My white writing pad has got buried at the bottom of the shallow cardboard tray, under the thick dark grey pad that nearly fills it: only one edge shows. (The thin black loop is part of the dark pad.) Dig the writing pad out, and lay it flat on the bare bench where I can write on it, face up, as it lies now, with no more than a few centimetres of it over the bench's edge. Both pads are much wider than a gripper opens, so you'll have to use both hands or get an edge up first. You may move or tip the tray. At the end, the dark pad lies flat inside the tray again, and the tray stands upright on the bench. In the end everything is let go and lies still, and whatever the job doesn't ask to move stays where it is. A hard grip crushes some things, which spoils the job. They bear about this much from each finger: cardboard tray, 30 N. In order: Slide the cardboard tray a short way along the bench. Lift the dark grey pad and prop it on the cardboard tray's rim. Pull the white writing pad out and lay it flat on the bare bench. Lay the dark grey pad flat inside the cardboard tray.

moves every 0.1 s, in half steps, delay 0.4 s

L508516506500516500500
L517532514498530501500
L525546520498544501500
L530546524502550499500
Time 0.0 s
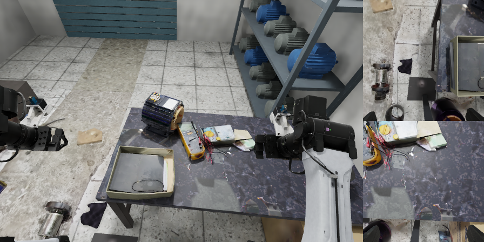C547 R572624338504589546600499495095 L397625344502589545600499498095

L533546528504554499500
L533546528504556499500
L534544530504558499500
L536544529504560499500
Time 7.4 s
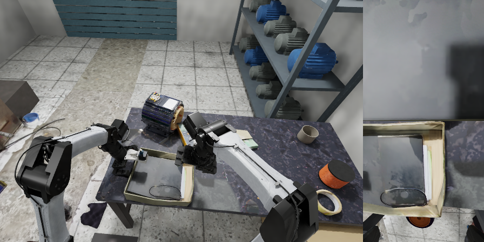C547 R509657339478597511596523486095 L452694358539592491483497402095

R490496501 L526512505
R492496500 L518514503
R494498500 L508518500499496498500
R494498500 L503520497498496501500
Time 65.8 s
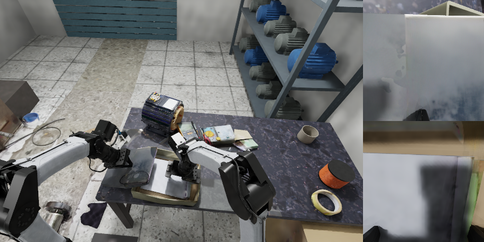C547 R502694344487599500597513482095 L451679354549586512587452485000

R434406530531474549500 L493544471484498509500
R435408528531472549500 L493544471484498509500
R437410527531472549500 L493544471484498509500
R439412527529472550494 L493544471486500508500
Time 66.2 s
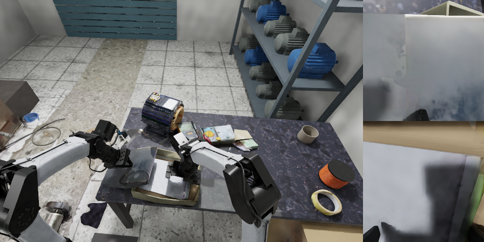C547 R501690343479598500597521487095 L451679354549586512587452485000

R441414526529470548494 L493544471486500508500
R443414525531470547493 L493544471484498509500
R442414524533470547500 L493544471484498509500
R442414524533470549495 L493544471484498509500
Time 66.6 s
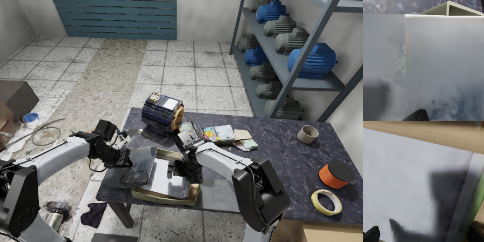C547 R501686342472596501596528495093 L451679354549586512587452485000

R444414523533470547500 L493544471484500509500
R444416521533468547495 L493544471486500508500
R446418520532468545500 L493544471484498509500
R447418520535468546494 L493544471484498509500
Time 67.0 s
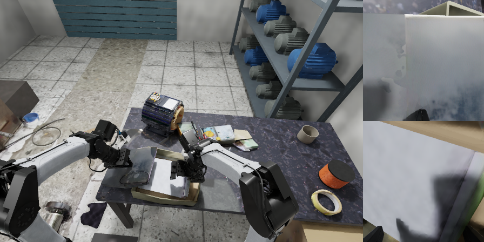C547 R502683341466594502594534503086 L451679354549586512587452485000

R447416520535468546500 L493544471484498509500
R449416519535468546494 L493544471486500508500
R449416517535468546500 L493544471486500508500
R451418517535470546495 L493544471484498509500
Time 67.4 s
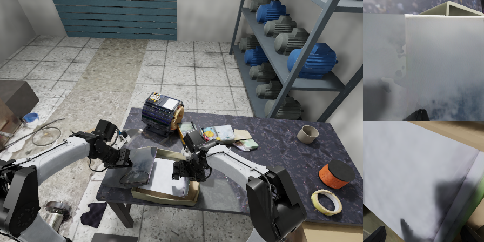C547 R503681340460592503591539512080 L451679354549586512587452485000

R451420517535470546500 L493544471484498509500
R453420516534470544495 L493544471484498509500
R454420514534470544500 L493544471486500508500
R454420514536470544495 L493544471486500508500
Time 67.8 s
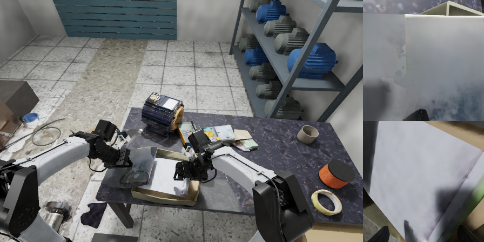C547 R504678339454589505587544522073 L451679354549586512587452485000

R456418513536470544500 L493544471484498509500
R456418515537472545494 L493544469484498509500
R456418515537476545500 L493544471484498509500
R458420515538478545494 L493544471484500509500
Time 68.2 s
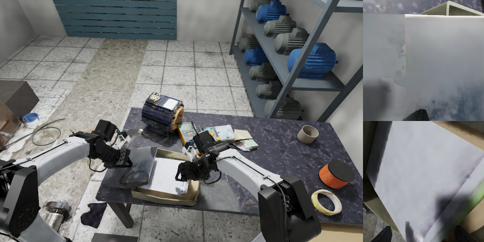C547 R505676339447584506581549531067 L451679354549586512587452485000

R458418513538478545500 L493544471486500508500
R460418512538480545494 L493544471484498509500
R462420513538482543500 L493544471484498509500
R460420514537488541500 L493544471484498509500
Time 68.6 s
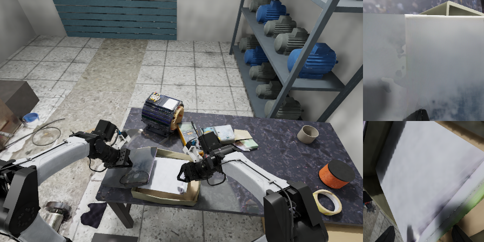C547 R505674338441580509577552537061 L451679354549586512587452485000

R460420514537492539500 L493544471484500509500
R460418514535496540500 L493544471486500508500
R460418514534498538500 L493544471484498509500
R463418515534500536500 L493544471484498509500
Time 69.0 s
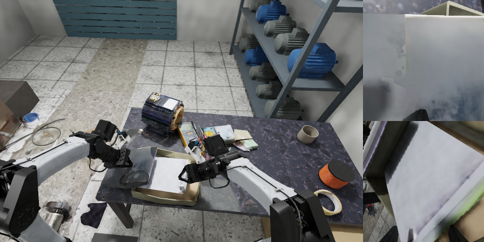C547 R505672338434574515571555543056 L451679354549586512587452485000

R465420515534500536500 L493544471484498509500
R462422513531502535500 L493544471484500509500
R464424513531504533500 L493544471486500508500
R464424513531506533500 L493544471484498509500
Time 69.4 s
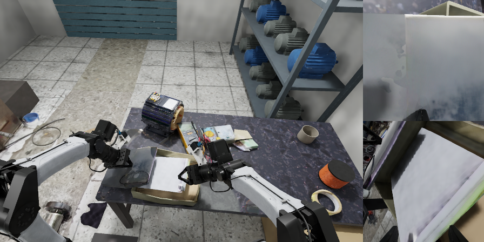C547 R504670339429567523569558544056 L451679354549586512587452485000

R464424513530506531500 L493544471484498509500
R462426513530506531500 L493544471484498509500
R458426515529506529500 L493544471484500509500
R454424514531506528500 L493544471486500508500
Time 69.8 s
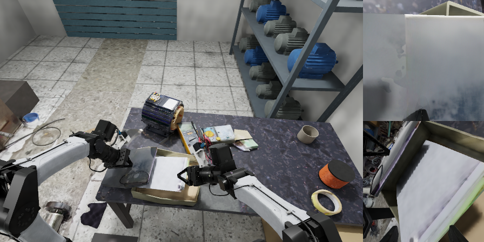C547 R503668339426560532567560543056 L451679354549586512587452485000

R450422513534506530500 L493544471484498509500
R447420510536502531500 L493544471484498509500
R445420506538498530500 L495544468484500509500
R446422500538492528500 L495544468484500509500
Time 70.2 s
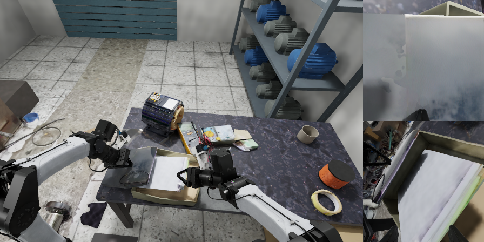C547 R503668339428556542569561538056 L451679354549586512587452485000

R445424491536486529500 L497544468483500507500
R446424487531482528500 L497544468483500507500
R446422487529480527500 L496544466483500507500
R446420487524478526500 L497544468483500507500
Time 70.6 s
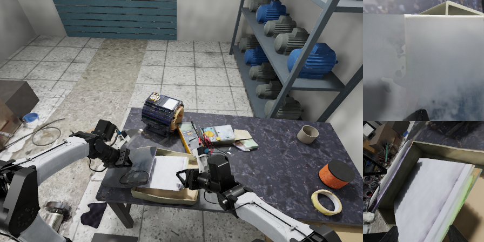C547 R503669341432551553572559535056 L450679355549586513587453486000

R446422487524476524500 L497544468483500507500
R448426486521476523500 L496544466483500507500
R449432484519476521500 L496544466483500507500
R456438484516478518500 L496544466483500507500
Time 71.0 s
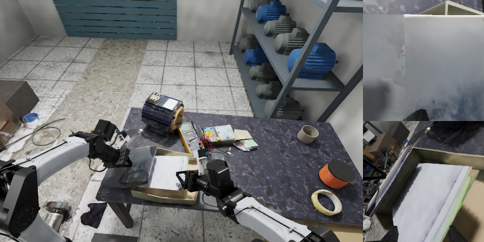C547 R502668341433547557572559536056 L450679355549586513587453486000

R472442496515486516500 L496544466483500507500
R483446505517492514500 L496544466483500507500
R488452508514496511500 L496544466483500507500
R492460509512498507500 L496544466483500507500
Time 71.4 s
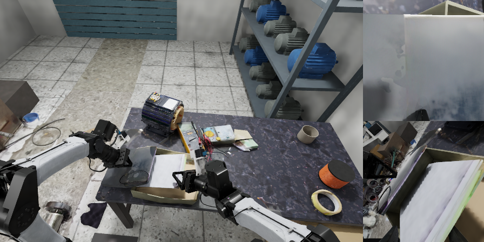C547 R498666338427543553567561543055 L450679355549586513587453486000

R497472509510502505500 L496544466483500507500
R500486506 L496544466483500507500
R503500503 L496544466483500507500
R505506503 L496544466483500507500
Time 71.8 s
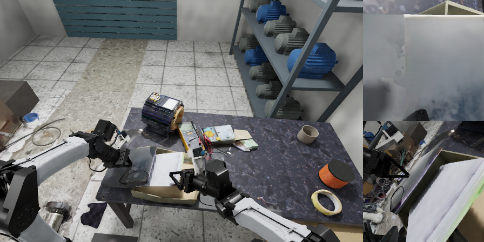C547 R496661338422537551561562548055 L450679355549586513587453486000

R505508503 L496544466483500507500
R504508501 L496544466483500507500
R504508501 L496544466483500507500
R504508501 L496544466483500507500
